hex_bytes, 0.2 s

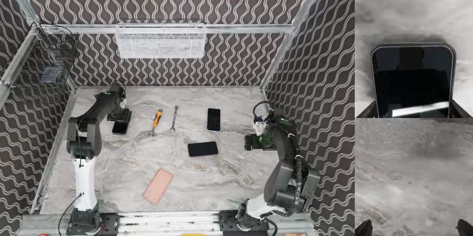R 376 832 398, 0 99 15, 100 0 2, 90. L -277 920 594, 0 98 21, 100 2 -7, 75. Camera 935, 2 83 55, 100 -2 0

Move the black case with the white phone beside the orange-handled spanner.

8008008008008008000688038028077F97FE80150A
